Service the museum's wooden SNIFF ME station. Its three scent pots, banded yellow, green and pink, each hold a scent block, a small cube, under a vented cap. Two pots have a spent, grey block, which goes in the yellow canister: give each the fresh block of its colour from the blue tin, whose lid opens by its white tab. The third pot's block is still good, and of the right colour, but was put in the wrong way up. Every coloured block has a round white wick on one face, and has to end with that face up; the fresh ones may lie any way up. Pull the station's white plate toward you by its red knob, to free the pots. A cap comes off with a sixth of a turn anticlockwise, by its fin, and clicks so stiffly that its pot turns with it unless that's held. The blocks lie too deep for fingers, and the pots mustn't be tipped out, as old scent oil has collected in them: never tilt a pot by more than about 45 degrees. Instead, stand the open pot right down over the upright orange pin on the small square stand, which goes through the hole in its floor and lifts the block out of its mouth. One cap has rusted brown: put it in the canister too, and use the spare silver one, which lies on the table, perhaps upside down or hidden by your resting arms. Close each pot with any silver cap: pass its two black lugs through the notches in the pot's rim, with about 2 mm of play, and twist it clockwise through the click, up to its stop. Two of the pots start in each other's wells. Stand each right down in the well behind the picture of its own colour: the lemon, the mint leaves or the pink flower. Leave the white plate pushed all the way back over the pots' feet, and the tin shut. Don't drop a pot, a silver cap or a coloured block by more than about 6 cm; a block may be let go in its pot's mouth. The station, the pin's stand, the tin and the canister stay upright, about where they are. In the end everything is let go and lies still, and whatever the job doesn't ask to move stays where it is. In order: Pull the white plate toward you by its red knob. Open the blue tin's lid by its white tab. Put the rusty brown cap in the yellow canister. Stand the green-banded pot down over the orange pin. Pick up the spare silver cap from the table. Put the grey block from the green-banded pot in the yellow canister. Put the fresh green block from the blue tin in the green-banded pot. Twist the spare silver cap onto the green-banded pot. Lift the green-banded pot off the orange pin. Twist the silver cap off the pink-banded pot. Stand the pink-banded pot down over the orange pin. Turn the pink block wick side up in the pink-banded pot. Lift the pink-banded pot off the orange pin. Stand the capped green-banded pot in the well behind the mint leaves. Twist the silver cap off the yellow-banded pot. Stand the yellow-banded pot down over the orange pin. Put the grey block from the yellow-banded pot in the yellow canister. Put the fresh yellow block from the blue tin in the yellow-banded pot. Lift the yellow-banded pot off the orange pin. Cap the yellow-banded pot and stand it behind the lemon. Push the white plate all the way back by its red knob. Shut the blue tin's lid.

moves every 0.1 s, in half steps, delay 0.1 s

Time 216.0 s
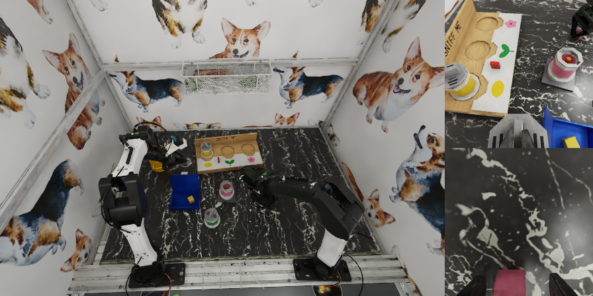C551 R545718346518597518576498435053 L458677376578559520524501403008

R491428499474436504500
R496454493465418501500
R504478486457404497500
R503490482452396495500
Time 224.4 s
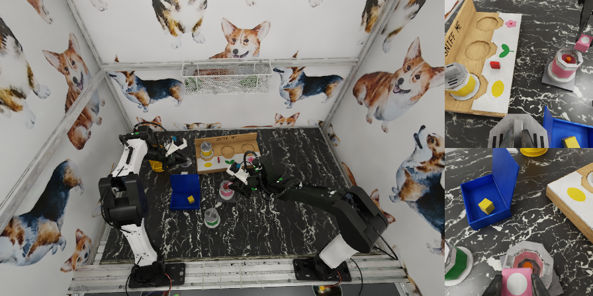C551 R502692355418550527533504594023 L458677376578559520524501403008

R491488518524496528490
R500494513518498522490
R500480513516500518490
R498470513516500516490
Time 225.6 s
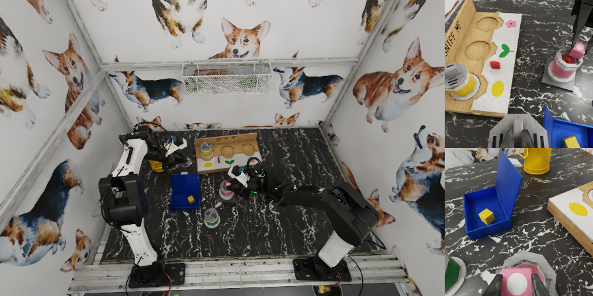C551 R502695356413542527531502595023 L458677376578559520524501403008

R499476511509502510490
R499474511509502510490
R499476511509502510490
R501476510511500509490
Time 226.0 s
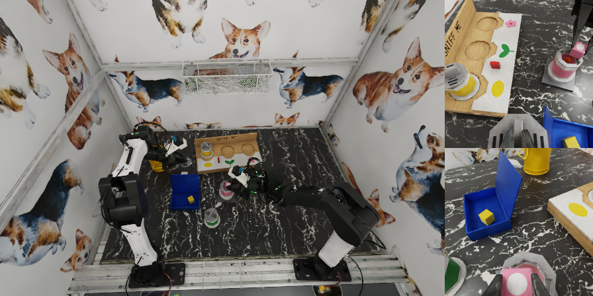C551 R502695356413542527531502595023 L458677376578559520524501403008

R501476510511500509490
R501478508511500507490
R499478509511500507490
R498478507511500507490
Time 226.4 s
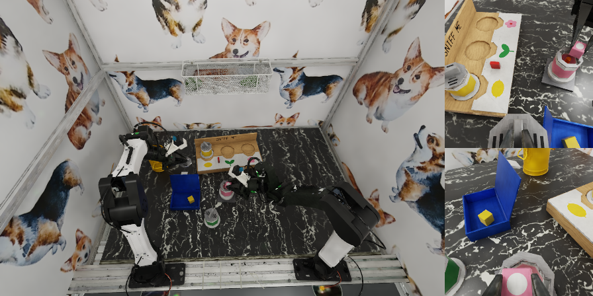C551 R502695356413541528531502595023 L458677376578559520524501403008

R499478509511500507490
R499478509511500507490
R501478508511500507490
R499478509511500507490
R499478509511500507490
R499478509511500507490
R499478509511500507490
R499478509511500507490
R500480506509500508490
R499484504506500506490
R501488502506500504490
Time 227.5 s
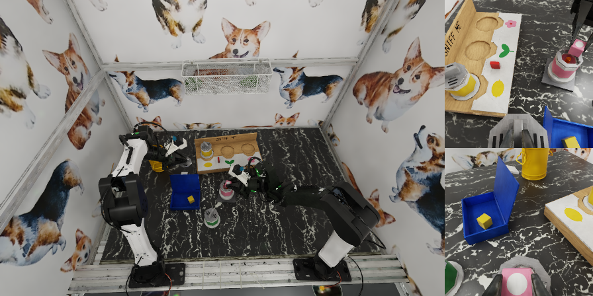C551 R502693357412539529532501595023 L458677376578559520524501403008

R500490500
R500492500
R500494500
R500494500
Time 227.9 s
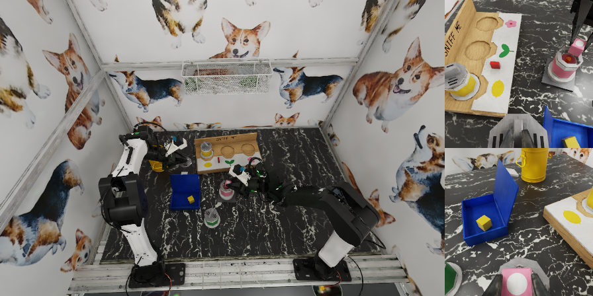C551 R502693357412538529532500595023 L458677376578559520524501403008

R500494500
R500494500
R500496500
R498498501
R495500504
R492504507
R490508508
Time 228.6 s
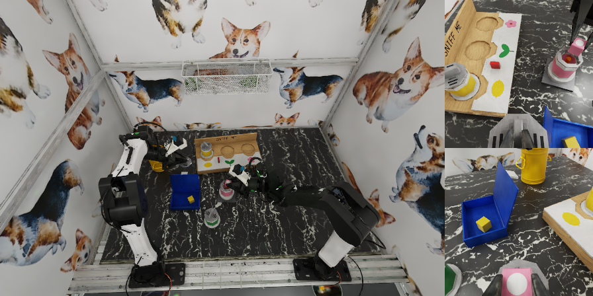C551 R501693357412537530532499595023 L458677376578559520524501403008

R490510509
R490506509
R493504511
R493504511
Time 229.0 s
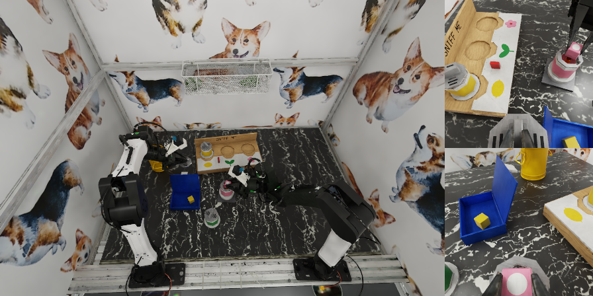C551 R501695358412538529532500595023 L458677376578559520524501403008

R494510508
R497514505
R499514503
R501512502
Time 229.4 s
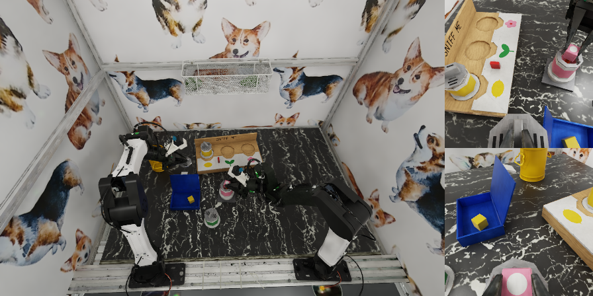C551 R500696359412536530532499595023 L458677376578559520524501403008

R500510500
R500510500
R500510500
R500510500
R500510500
R500510500
R502510499
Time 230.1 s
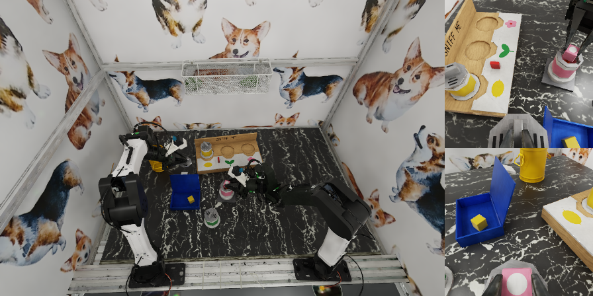C551 R500697359412536530532498595023 L458677376578559520524501403008

R502508499
R502504499
hold
hold
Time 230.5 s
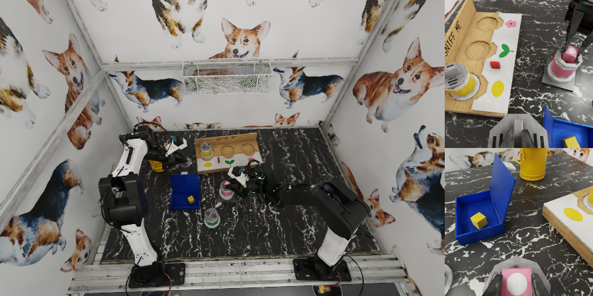C551 R500698359412537530532499595023 L458677376578559520524501403008

R498502501
R497502499
R497502499
hold
R497502499
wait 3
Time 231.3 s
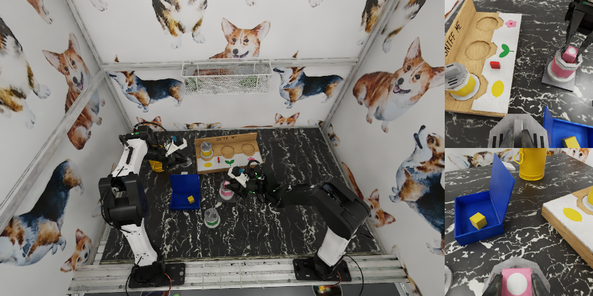C551 R500698359412537531532499595023 L458677376578559520524501403008

hold
hold
R499502498497500499524
R499502498497500499524
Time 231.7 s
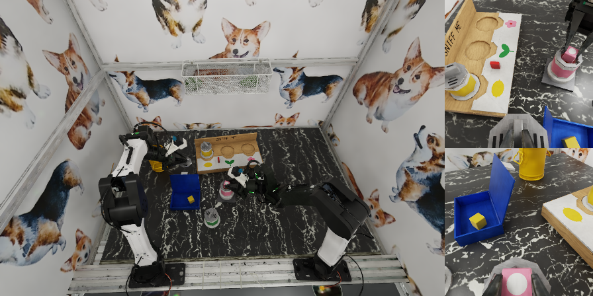C551 R500698359412537531532499595029 L458677376578559520524501403008

R499500498497500499517
hold
hold
hold
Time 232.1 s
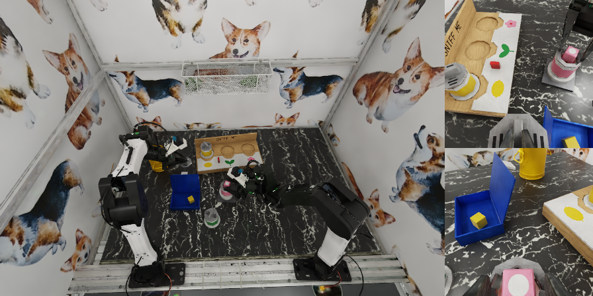C551 R500698358412537530532499595046 L458677376578559520524501403008

hold
hold
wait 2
R494474487502486506540
R489452474505472509540
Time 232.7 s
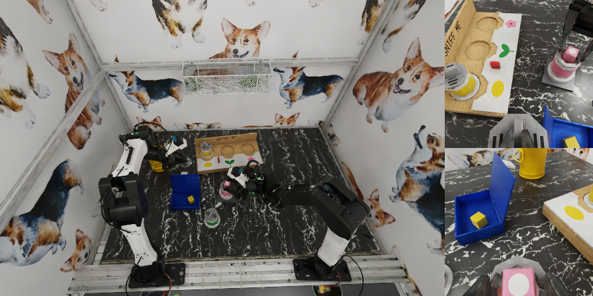C551 R500698358412537530532500595055 L458677376578559520524501403008

R496454474505456515527
R501452485510446524506
R510464499513442527500
R511488503511440526500
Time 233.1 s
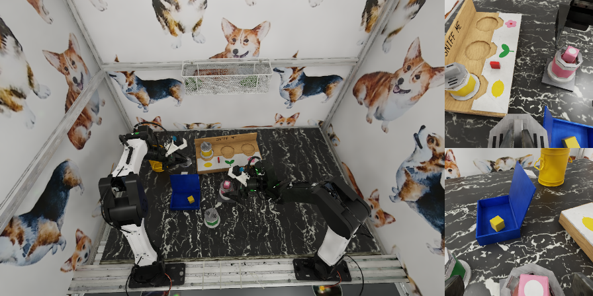C551 R499694356407533514516502599090 L458677376578559520524501403008

R504508501509448522500
R503512501511456520500
R499514496511470515500
R496516495511480513500
